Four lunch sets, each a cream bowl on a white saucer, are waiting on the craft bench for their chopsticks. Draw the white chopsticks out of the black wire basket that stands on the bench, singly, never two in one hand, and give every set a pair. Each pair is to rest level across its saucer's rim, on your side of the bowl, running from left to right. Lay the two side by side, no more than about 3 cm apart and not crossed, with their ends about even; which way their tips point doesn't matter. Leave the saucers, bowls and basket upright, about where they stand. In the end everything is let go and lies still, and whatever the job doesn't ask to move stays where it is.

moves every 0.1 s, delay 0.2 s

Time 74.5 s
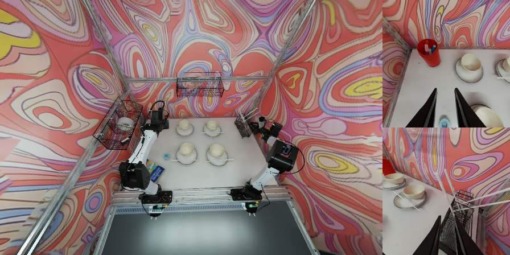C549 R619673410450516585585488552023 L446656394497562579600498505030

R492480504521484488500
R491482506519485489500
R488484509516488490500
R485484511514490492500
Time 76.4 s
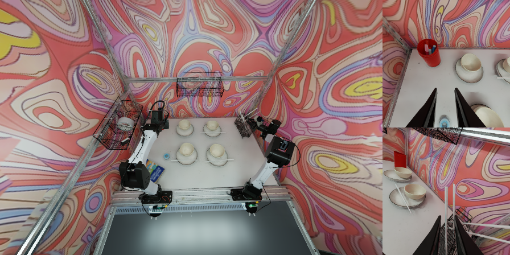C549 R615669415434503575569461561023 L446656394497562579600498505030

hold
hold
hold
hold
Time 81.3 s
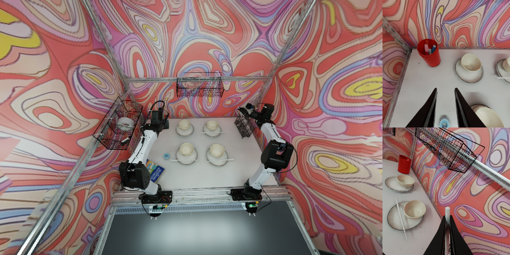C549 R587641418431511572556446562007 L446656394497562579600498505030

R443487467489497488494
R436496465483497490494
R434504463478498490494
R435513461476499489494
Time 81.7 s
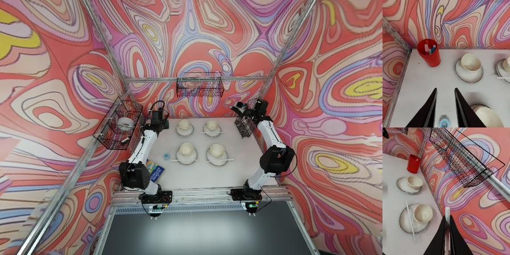C549 R565635410429524566545444570007 L446656394497562579600498505030

R437516460475500488494
R441523458475502486494
R445530458475503484494
R448537457476503481494
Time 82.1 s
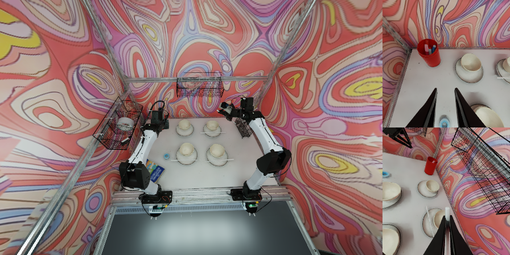C549 R540635398428544554534454582007 L446656394497562579600498505030

R452539456478504479494
R455539454482504478494
R457538453485503478494
R460537453489503478494
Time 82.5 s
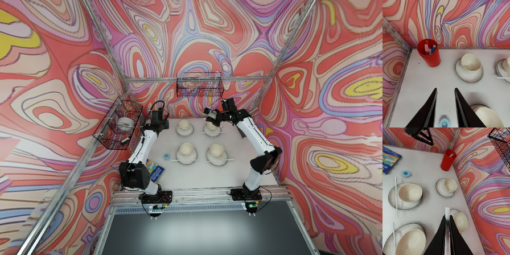C549 R519644383437566541523465591007 L446656394497562579600498505030

R460537456492503478494
R461539457494503479494
R460540460497503481494
R461542462499503484494
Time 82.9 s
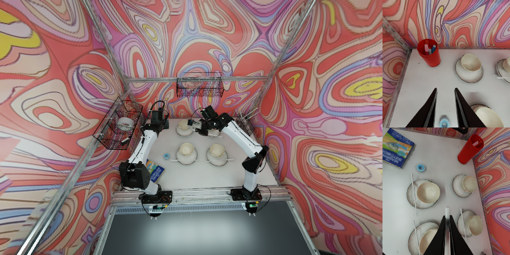C549 R503654369449579533514469594007 L446656394497562579600498505030

R461543465500502486494
R461542467501502488494
R461542468502502490494
R464542470503502492494
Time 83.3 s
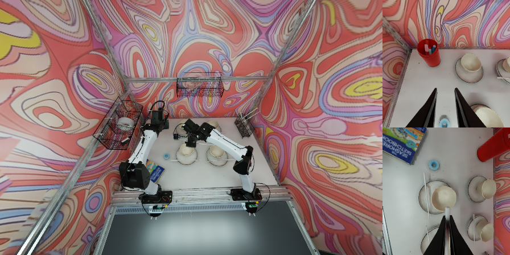C549 R485671352463588530505470595007 L446656394497562579600498505030

R467540471504502494494
R469537476504502497494
R472537479504502498494
R477538483503502498494
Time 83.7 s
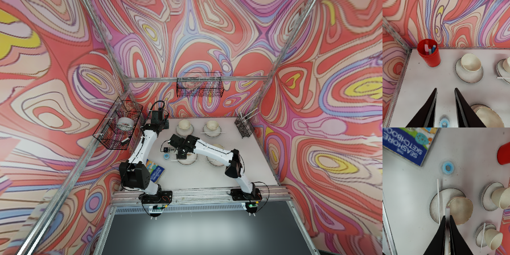C549 R473685340470590530500468595007 L446656394497562579600498505030

R481540485503502498494
R485538488502501498494
R488536491
R492531496
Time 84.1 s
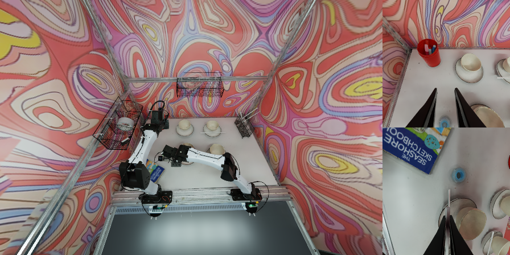C549 R467695334471590532499467594007 L446656394497562579600498505030

R495528500
R498519502
R498511502
R500506501
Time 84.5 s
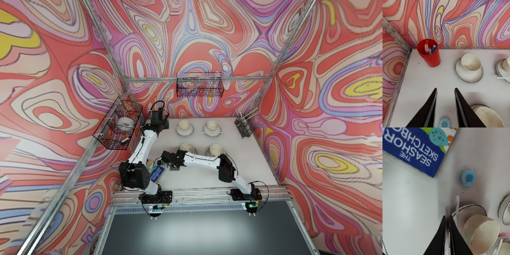C549 R464704332472590532499466594007 L446656394497562579600498505030

R502506500
R503506500
R503506500
R504506500
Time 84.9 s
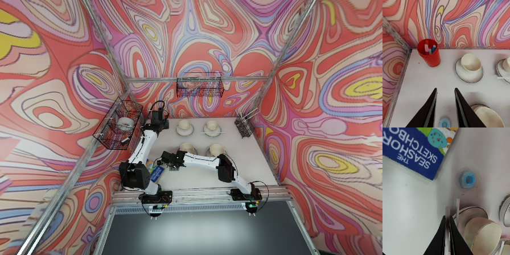C549 R463705332471590533500466594007 L446656394497562579600498505030

R504506500
R504506500
R504506500
R504506499
R504506499
R503505499
R503505499
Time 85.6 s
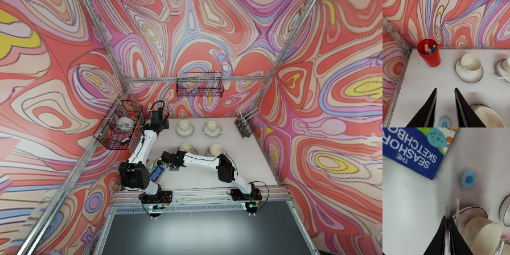C549 R463705333471590533500466594007 L446656394497562579600498505030

R503504499
R503504499
R503510504
R502515508
R503516509
R503517510
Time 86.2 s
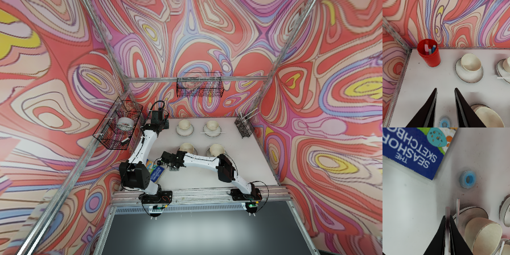C549 R463706333471590533500466594007 L446656394497562579600498505030

R503516510
R503514511
R503513511
R504512508
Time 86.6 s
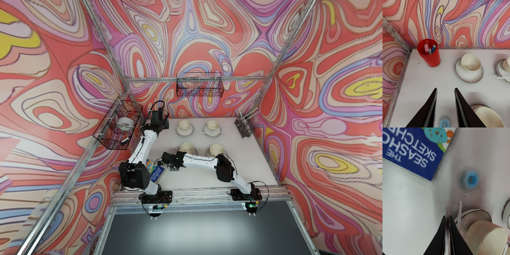C549 R462709334471590533500465594007 L446656394497562579600498505030

R503511507
R503512507
R503512507
R504511506
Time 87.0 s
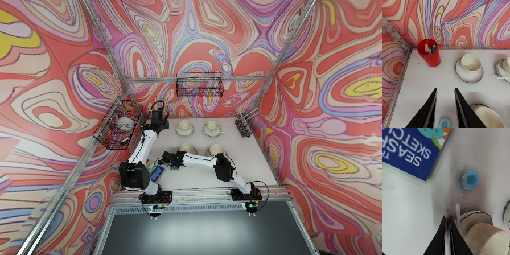C549 R462711336471590534501465594007 L446656394497562579600498505030

R504508504
R504507502
R503506502
R504506502
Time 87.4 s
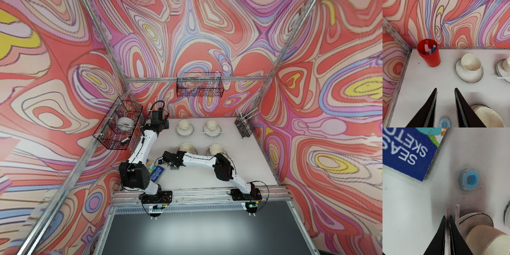C549 R462712337471590534501465594007 L446656394497562579600498505030

R504506502
R504506502
R504506502
R504506502
R504506502
R504506501
R503504500
R501502500
hold
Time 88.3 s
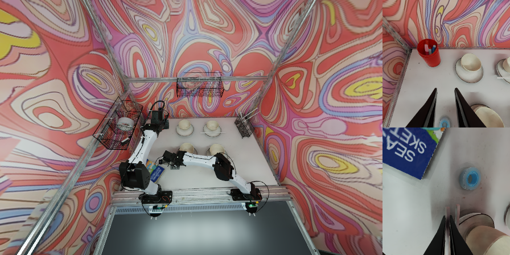C549 R463713338472590533500465594007 L446656394497562579600498505030

hold
R500500500501500500515
R500500500501500500515
R500500500501500500512
hold
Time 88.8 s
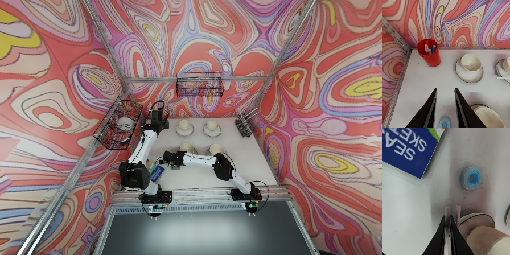C549 R463714338472590533499465594020 L446656394497562579600498505030

hold
hold
R501496500
R500494500
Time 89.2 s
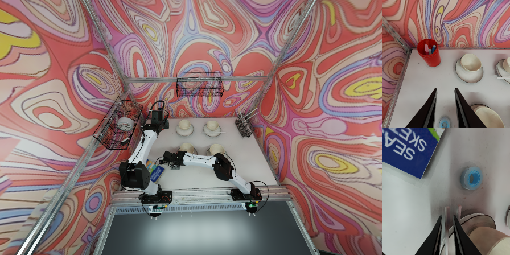C549 R463714338472590533499465594020 L446656394497562579600498505030

R500483499
R501472498
R503458501501502501500
R506448505502503501500
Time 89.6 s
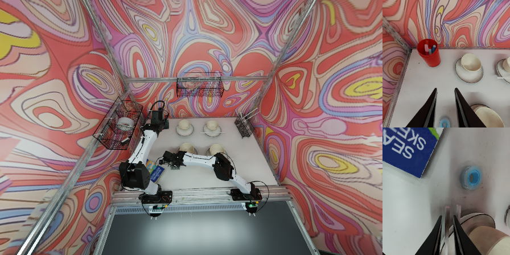C549 R464713338473590534499465594020 L446656394497562579600498505030

R519443516504508502500
R531440527505513503500
R546440539509517504500
R555437550512521507500
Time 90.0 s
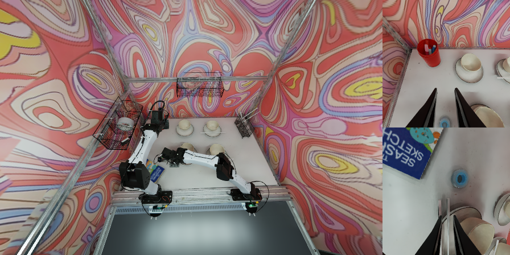C549 R465702341473589537502462593020 L446656394497562579600498505030

R563444553515521509500
R560451554518520512500
R560461553520519514500
R557466553522518516500
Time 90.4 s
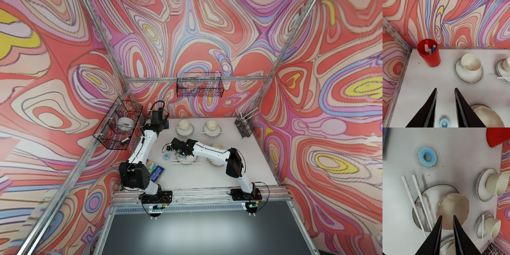C549 R485691357481584551521453586020 L446656394497562579600498505030

R556470553524517518500
R555471554525516520500
R555471553527515521500
R555469553528515522500
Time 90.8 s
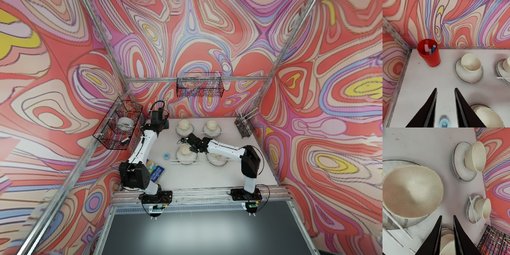C549 R508691372485574566540443572020 L446656394497562579600498505030

R556466550530514521500
R557463548531513521500
R560459543533513521500
R562455540534512520500
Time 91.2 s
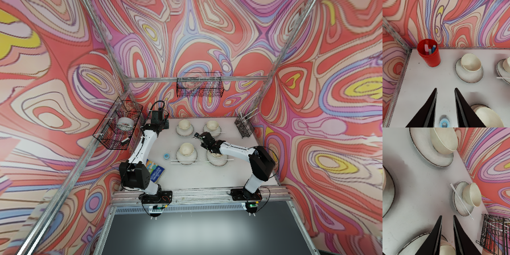C549 R528694384489560579557438555020 L446656394497562579600498505030

R562449534536511519500
R562444531537510518500
R562440528537510516500
R563437526538510515500
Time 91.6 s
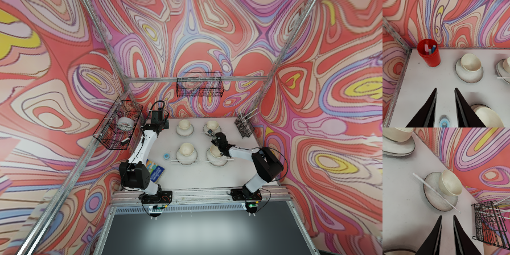C549 R552693395499540592571436529020 L446656394497562579600498505030

R560438526536509513500
R557446524533509511500
R550455524529507509500
R546459523526506508500
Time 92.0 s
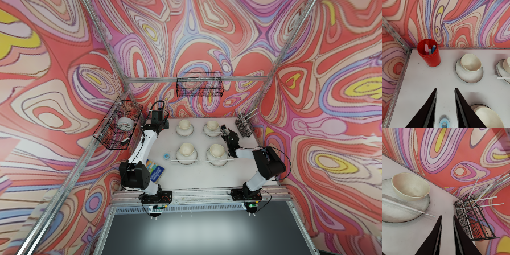C549 R579682406513511599581442495020 L446656394497562579600498505030

R539459525524504508500
R535456527523503507500
R528459527521501507500
R524465526518500506500
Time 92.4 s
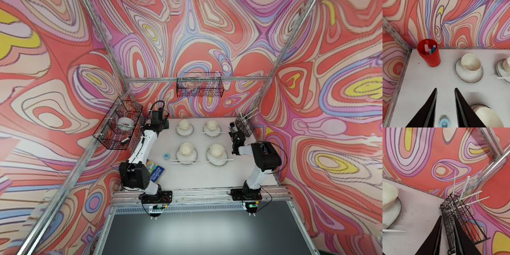C549 R594680412522499597582447480020 L446656394497562579600498505030

R516472525514499505500
R510474524511498504500
R503476516509498503500
R500479509508497502500
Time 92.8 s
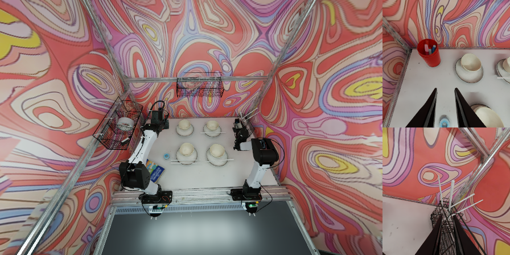C549 R603675421527489596583453471020 L446656394497562579600498505030

R498484504506497502500
R498486504506498502500
R498485504506498502500
R498485503506498502500
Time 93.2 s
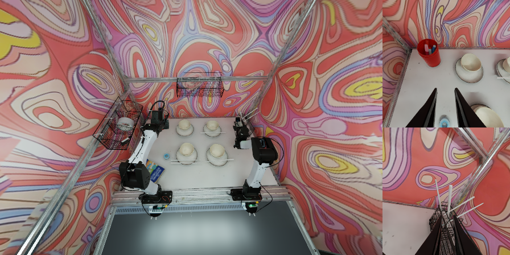C549 R604673423526487596584454471020 L446656394497562579600498505030

R498483503506498502500
R498483503506498502500
R498483503506498502500
R498483503506498502500
R498483503506498502500
R499484503506499501500
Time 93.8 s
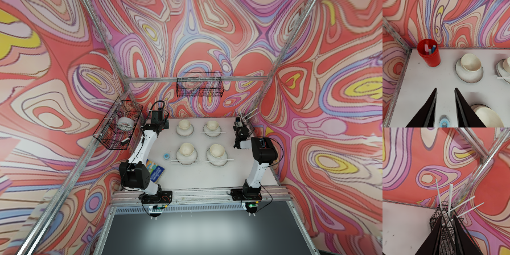C549 R603673423526487596584454471020 L446656394497562579600498505030

R499487501505499501500
R500492500
R500496500
R500497500
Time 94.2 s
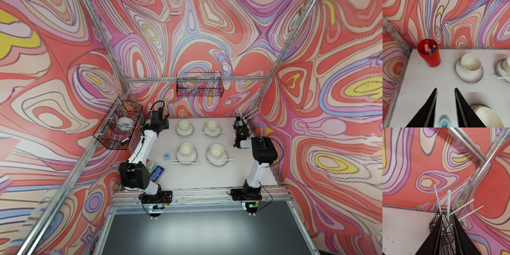C549 R603670424525484595585457470020 L446656394497562579600498505030

R500497500
R500497500
R500497500
R500497500
R500498500
R500498500
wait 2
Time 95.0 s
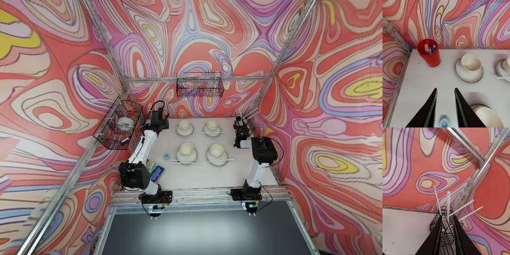C549 R603670424525483595585457470020 L446656394497562579600498505030

hold
R503497510500500500510
R506496518500500500510
R506498519499500500506
R505508518496500500500
R503515517494500500500
R503515517494500500500
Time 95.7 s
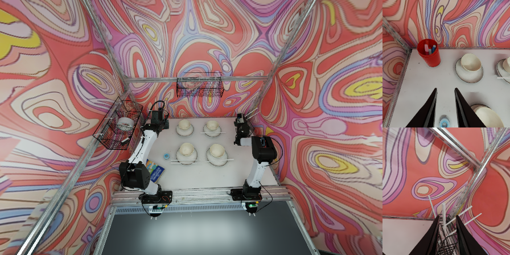C549 R605664429525477594585459467030 L446656394497562579600498505030

R504513515495500500500
R504512512495500500500
R503512511495500500500
R502513511495500500500
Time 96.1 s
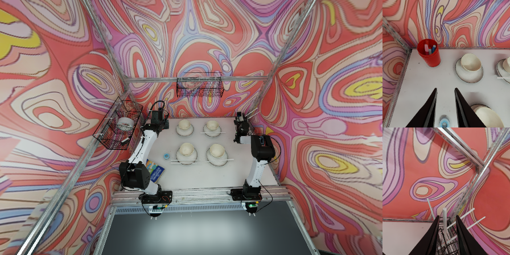C549 R605664433525478594585458468030 L446656394497562579600498505030

R502513511495499500500
R503514511495500500500
R502514508495500500500
R501514505495500501500
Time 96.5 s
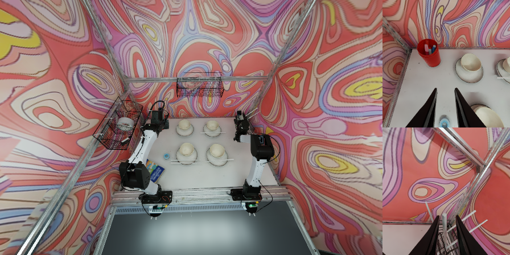C549 R606663435525478594585458468030 L446656394497562579600498505030

R500514503495500501500
R500513503495500500500
R500513503495500500500
R500513503495500500500
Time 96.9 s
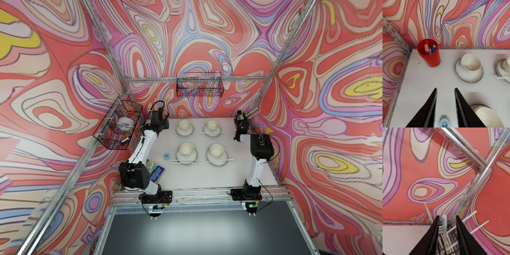C549 R606664436525478594585458468030 L446656394497562579600498505030

R500512503495500500500
R501512502495500500500
R500511502496500500500
R500511502496500500500
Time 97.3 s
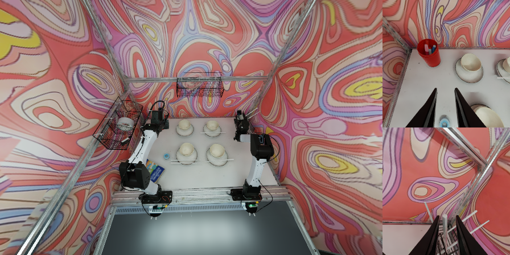C549 R606664437525479594585458468030 L446656394497562579600498505030

R500511502496500500500
R500510502496500500500
R500510502496500500500
R500510502496500500500
R500510502496500500500
R500510502496500500500
R500510502496500500500
R500507502
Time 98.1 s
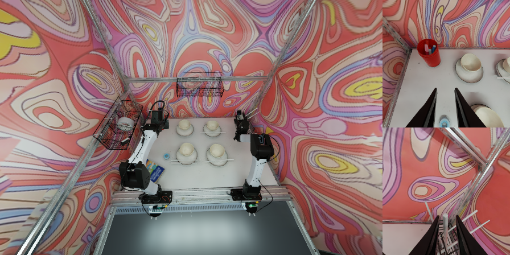C549 R606665437525480595585458469030 L446656394497562579600498505030

R500505501
R500503501
R500502500
R500502500
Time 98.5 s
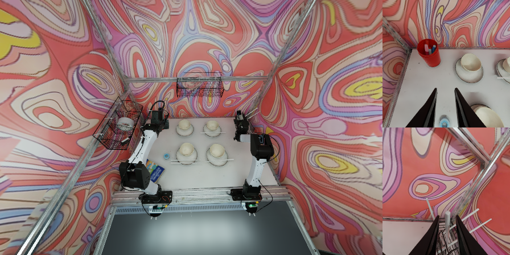C549 R606666437525482595585457470030 L446656394497562579600498505030

hold
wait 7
R500502500500500500470
R500501500500500500470
R500501500500500500488
